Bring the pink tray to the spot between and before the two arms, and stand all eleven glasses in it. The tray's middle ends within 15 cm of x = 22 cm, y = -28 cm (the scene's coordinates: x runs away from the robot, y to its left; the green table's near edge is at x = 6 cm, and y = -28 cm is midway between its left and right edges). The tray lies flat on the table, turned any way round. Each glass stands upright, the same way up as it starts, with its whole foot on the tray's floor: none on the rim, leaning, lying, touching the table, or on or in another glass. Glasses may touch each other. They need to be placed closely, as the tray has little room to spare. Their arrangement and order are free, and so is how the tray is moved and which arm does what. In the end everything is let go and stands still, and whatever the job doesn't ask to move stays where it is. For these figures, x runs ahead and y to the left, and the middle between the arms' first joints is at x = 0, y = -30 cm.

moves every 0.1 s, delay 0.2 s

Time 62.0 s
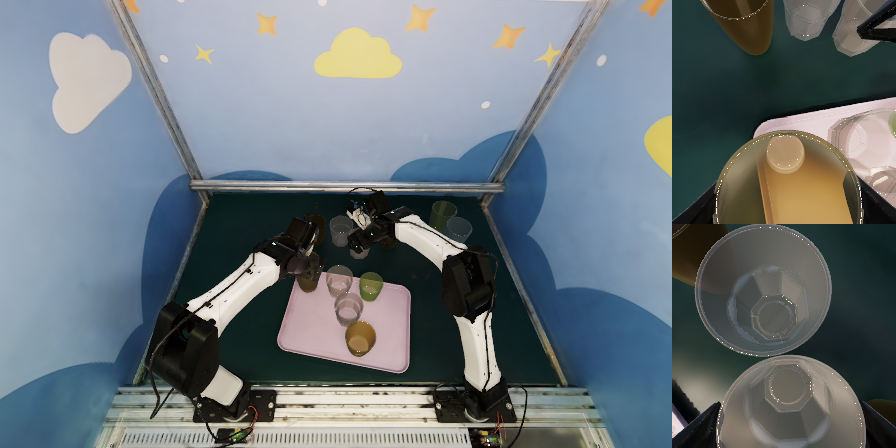C550 R528700398470586540580499561093 L484686365519587545592500460082

hold
hold
hold
hold
R501499500500501500476 L500501500499500500514
R501499500500501500477 L500501500499500500512
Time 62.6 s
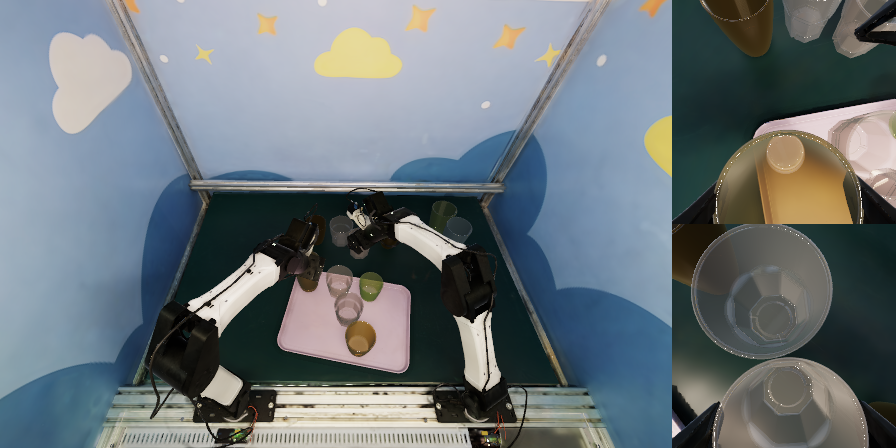C550 R528700398470586541580499561093 L484686366520586546592500460082

R501499500500501500487 L500501500499500500509
R501499500500501500488
R501499500500501500488
L500502499
R501492500 L500495499
R501485500 L500488499
R502467497 L500472500
R504448494 L500460500500501500500
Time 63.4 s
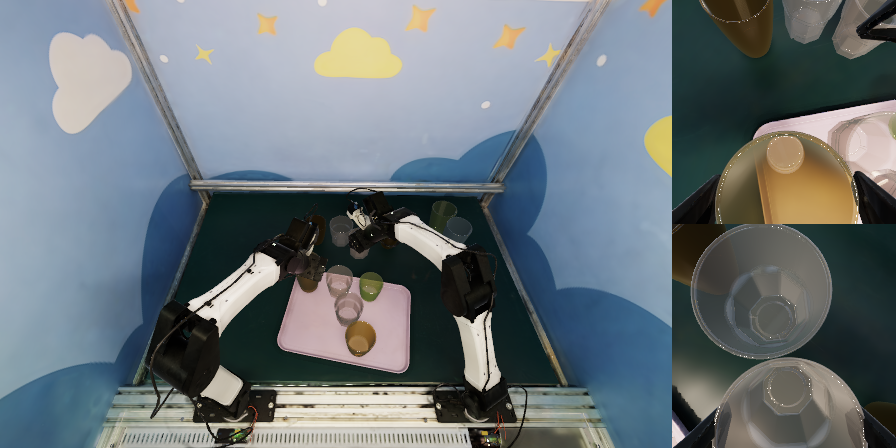C550 R528700398470586540580499561083 L484685366520586546592500460094

R510434483 L500463509500505500500
R516427470 L500473515500509501500
R528431449 L500493534500515501500
R535437436 L501507550500520501500
R541453427 L505517564503525500500
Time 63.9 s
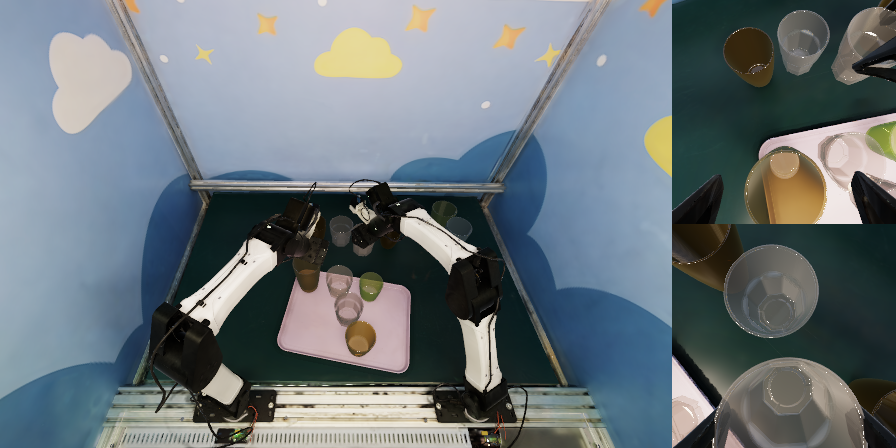C550 R532685391471587539580500560083 L486670374524583550590500456094

R541465427 L510518572506529498500
R539475431 L515515571508531495500
R536479435 L516509570510531494500
R529485448 L515508554510527494500
R523492458 L513510539508524494500
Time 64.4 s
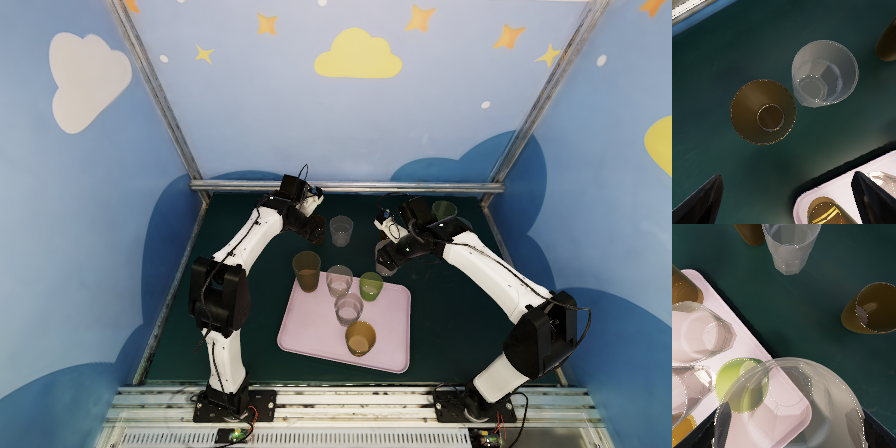C550 R548674362471587539580500560083 L487681403537583543576500435094

R514501475 L511511518505519495500
R507507485 L509510508504515496500
R502502495 L507505501503510497500
R499495500503499501490 L505500501503507497500
R497487503505499502490 L504501500502505497500
